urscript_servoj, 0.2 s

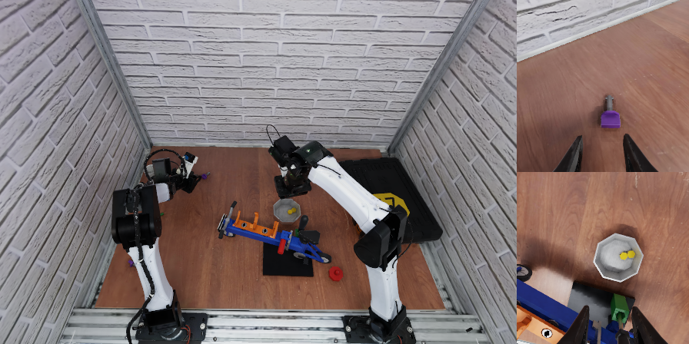R joints 39 120 126 -82 7 23, 360 -39 192, 24 6 -97, 25 -97 0, 39. L joints 12 121 71 8 32 28, 532 319 53, 73 -40 -56, -50 -87 -3, 36. Camera -115 66 891, 63 -1 -78, 1 -100 2
servoj([0.6800, 2.0858, 2.1913, -1.4354, 0.1136, 0.4101]) # right
rq_move(149) # right
servoj([0.2037, 2.1049, 1.2461, 0.1442, 0.5603, 0.4815]) # left
rq_move(156) # left

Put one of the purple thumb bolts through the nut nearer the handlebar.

rq_move(150) # right
servoj([0.2104, 2.1287, 1.2284, 0.1538, 0.6063, 0.4980]) # left
rq_move(154) # left
